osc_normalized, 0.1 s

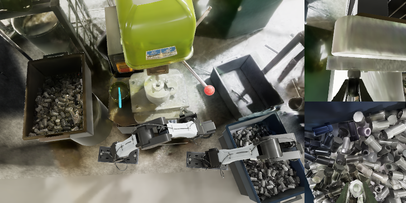R 65 -607 -93, 2 -26 -96, -99 -15 2, 21. L 247 -96 48, 77 26 -58, -35 94 -4, 17. Camera -93 14 1183, 32 5 -95, 6 -100 -3

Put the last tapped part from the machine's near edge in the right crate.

[0.000, 0.000, 0.004, -0.003, -0.002, 0.002, 0.66, 0.003, 0.004, 0.000, 0.000, 0.000, 0.000, 0.72]
